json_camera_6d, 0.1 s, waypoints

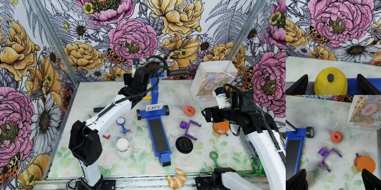R 342 79 711, -14 -3 99, 98 -16 14, 94. L -43 -119 792, -17 -56 81, 98 -13 12, 84. Camera 860, 0 -64 -77
{"right": {"position": [0.342, 0.079, 0.711], "rotation": [-0.150, -0.988, -0.050, 0.978, -0.155, 0.138], "gripper": 0.094}, "left": {"position": [-0.043, -0.119, 0.792], "rotation": [-0.037, -0.816, -0.577, 0.984, -0.131, 0.121], "gripper": 0.084}}

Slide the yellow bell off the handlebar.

{"right": {"position": [0.342, 0.079, 0.711], "rotation": [-0.153, -0.987, -0.044, 0.977, -0.158, 0.141], "gripper": 0.094}, "left": {"position": [-0.044, -0.120, 0.793], "rotation": [-0.039, -0.813, -0.581, 0.983, -0.134, 0.122], "gripper": 0.085}}
